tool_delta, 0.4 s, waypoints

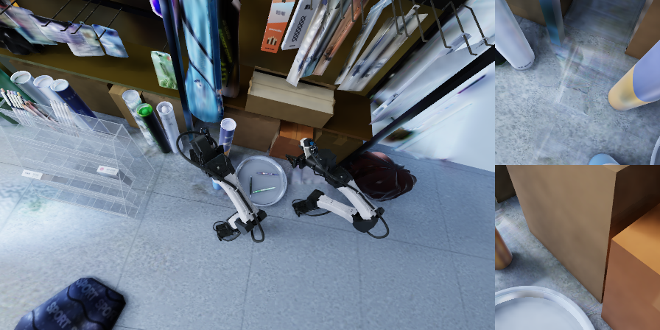R 362 890 481, -56 44 70, 79 5 61, 92. L -63 827 418, -16 75 65, 97 1 23, 92. Camera 1193, 13 91 40, 99 -14 0

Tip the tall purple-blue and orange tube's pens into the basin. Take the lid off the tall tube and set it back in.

R520387616514512492500 L542566475499525499500
